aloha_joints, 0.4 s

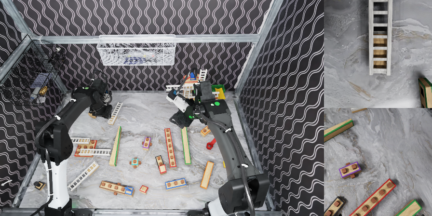R joints 11 87 91 -58 -28 -36, 360 -159 280, 41 56 -72, 81 -58 2, 70. L joints -5 127 115 -64 0 3, 478 212 108, 23 -3 -97, -23 -97 -2, 45. Camera -101 -108 914, 62 1 -79, 1 -100 -1
[-0.081, 2.211, 2.006, -1.125, -0.001, 0.053, 0.48, 0.192, 1.523, 1.594, -1.010, -0.486, -0.621, 0.74]

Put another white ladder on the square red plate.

[-0.071, 2.274, 1.994, -1.037, 0.022, 0.080, 0.48, 0.192, 1.523, 1.594, -1.010, -0.486, -0.621, 0.74]
